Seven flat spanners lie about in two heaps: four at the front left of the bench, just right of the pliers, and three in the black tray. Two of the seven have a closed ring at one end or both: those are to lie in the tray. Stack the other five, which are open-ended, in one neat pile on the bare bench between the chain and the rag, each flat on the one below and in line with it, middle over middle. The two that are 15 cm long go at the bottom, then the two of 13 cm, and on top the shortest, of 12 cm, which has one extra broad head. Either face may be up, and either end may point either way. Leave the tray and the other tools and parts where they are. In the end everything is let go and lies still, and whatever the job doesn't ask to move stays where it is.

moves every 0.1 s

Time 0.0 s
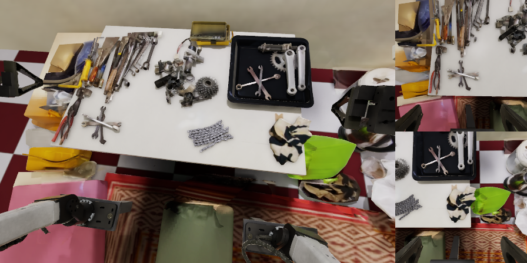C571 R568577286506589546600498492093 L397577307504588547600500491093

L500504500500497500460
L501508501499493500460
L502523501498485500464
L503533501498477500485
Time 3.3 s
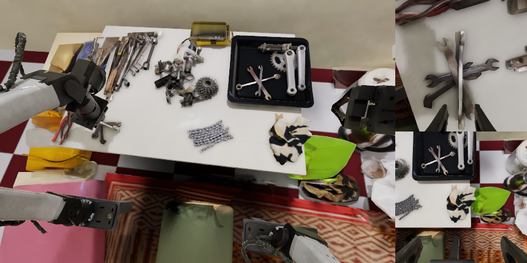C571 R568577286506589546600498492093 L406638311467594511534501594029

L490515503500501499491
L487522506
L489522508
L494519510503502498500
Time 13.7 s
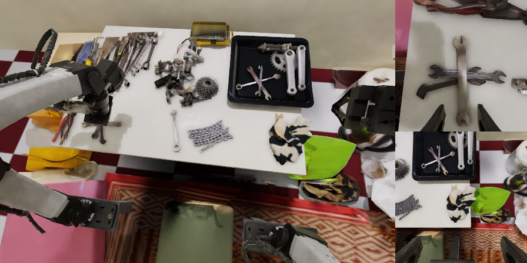C571 R568577286506589546600498492093 L408641312454589499499500600040

L489528500
L495524503
L499516505
L500513504
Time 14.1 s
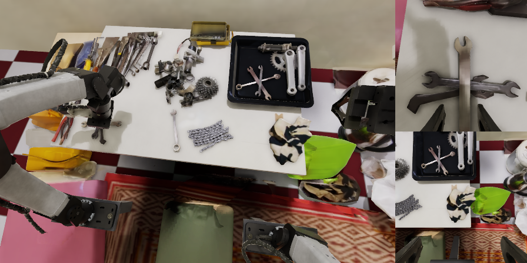C571 R568577286506589546600498492093 L406647313453588498497501600040

L499513502
L499513501
L499511501
L499509500
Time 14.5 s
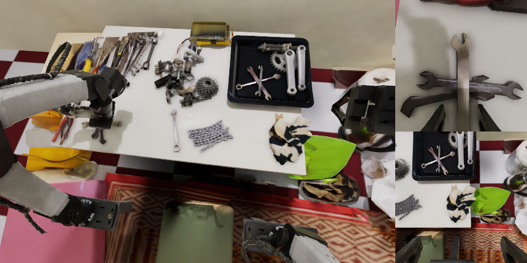C571 R568577286506589546600498492093 L406649313453588499497500600040

L499507500
L499506499
L499506499
L499505499
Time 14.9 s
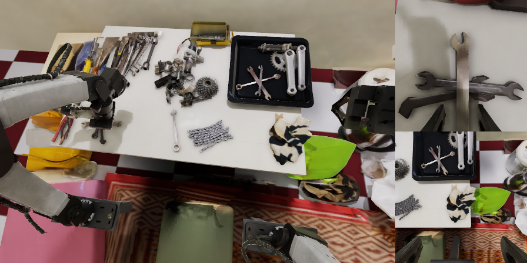C571 R568577286506589546600498492093 L406649313453588499497500600040

L499505499
L499503500
hold
hold
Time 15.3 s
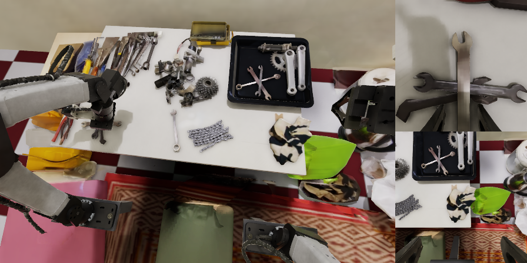C571 R568577286506589546600498492093 L405650313453588499497499600040

hold
hold
hold
L500500500500500500460
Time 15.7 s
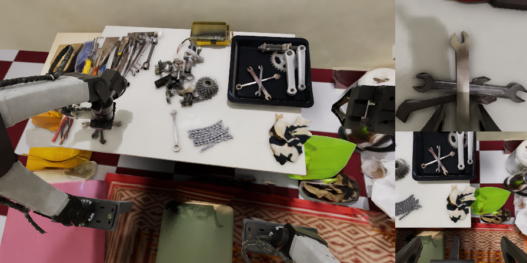C571 R568577286506589546600498492093 L405650313453588499497499600031

L500500499500500500460
L500500499500500500479
L500500500500500500479
L501500500500500500479
hold
L501492500
L501483500
L502472499
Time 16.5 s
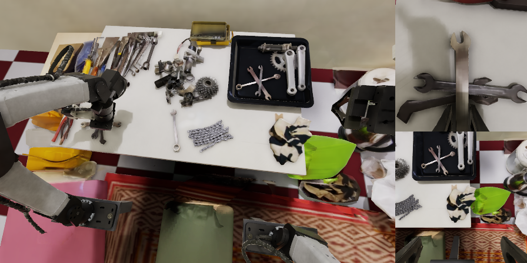C571 R568577286506589546600498492093 L405650312452588498497501600023

L504462500500501500490
L519459500502508499490
L533461497502514499490
L554472491501524499490
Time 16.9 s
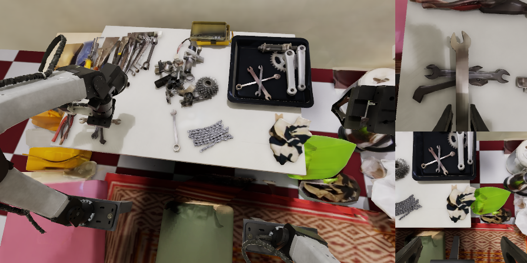C571 R568577286506589546600498492093 L411642312453588503506500600023

L568481489500530499490
L576486489501534499490
L579487490501535498490
L580487492502536498490
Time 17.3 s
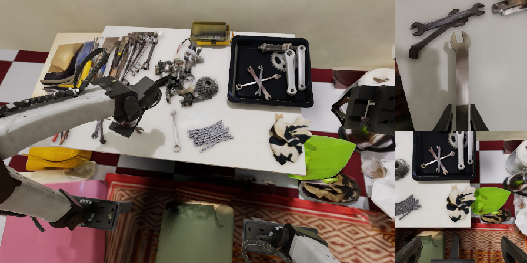C571 R568577286506589546600498492093 L435640306457588519542501591023

L581489494502536498490
L581493493501536499490
L582496494500536499490
L583495495501537498490
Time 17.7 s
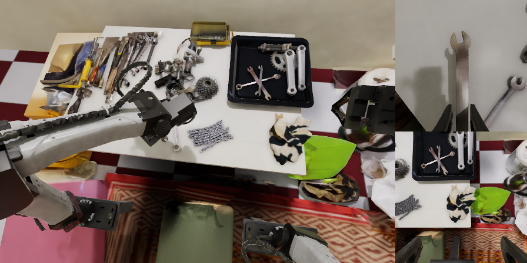C571 R568577286506589546600498492093 L459640301468589532573502568023

L585494495501538498490
L586493493501538498490
L588493492501539498490
L588494491501539497490
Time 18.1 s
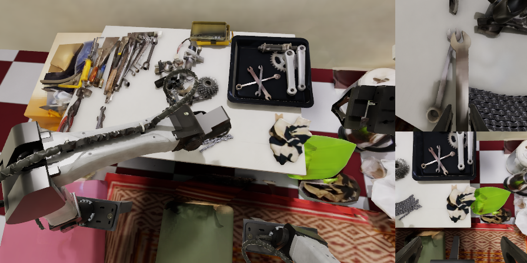C571 R568577286506589546600498492093 L484640298483589542594502535023

L588494490500540497490
L590494490500540497490
L592494488499541497490
L591495486499541497490
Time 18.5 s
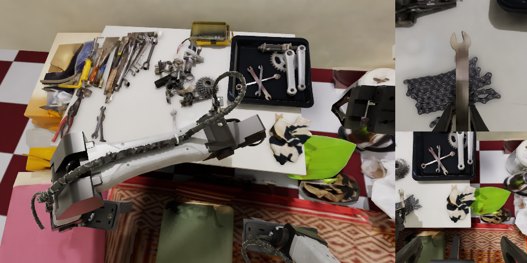C571 R568577286506589546600498492093 L509640295500589545600501497023

L588496484499540498490
L573503484498535499490
L559510485498530500490
L536514487498521500490
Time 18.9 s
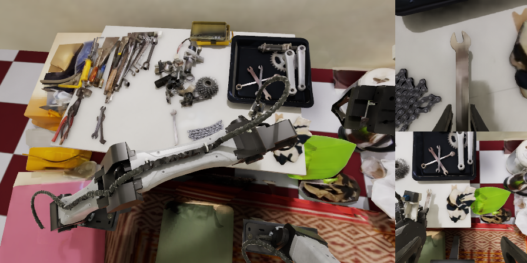C571 R568577286506589546600498492093 L529644293515590542594501465023

L523513490498514500490
L515508492499509498490
L516504493499506496490
L516502494500504494490
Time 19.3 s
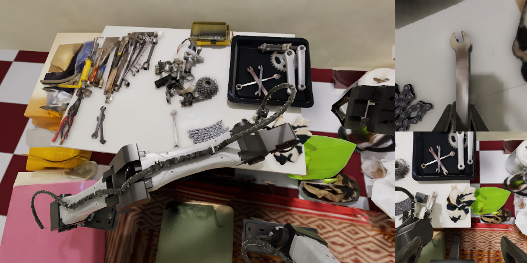C571 R568577286506589546600498492093 L530648292514591539591505458023

L516505494500503494490
L515504494500503494490
L516498495500502494490
L516495495500502493490
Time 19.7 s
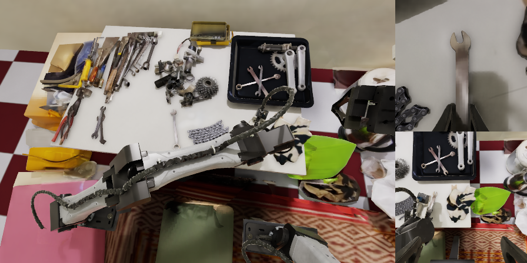C571 R568577286506589546600498492093 L530651292514591539590505458023

L515495495499502494490
L515495495499502494490
L515495494499502494490
L514495495500502494490
